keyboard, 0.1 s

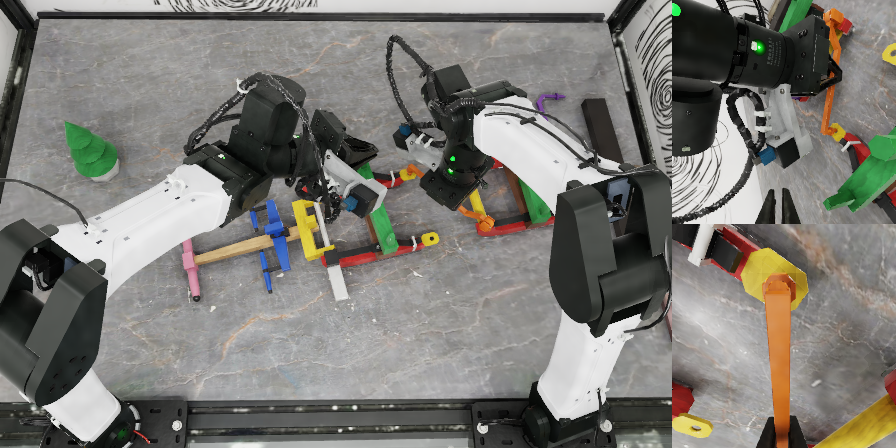R 194 806 358, 3 100 -3, 68 0 74, 7. L 57 681 371, 83 46 30, -29 83 -48, 4. Camera 853, 2 93 36, 100 -2 0

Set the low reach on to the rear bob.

R> f1 x7
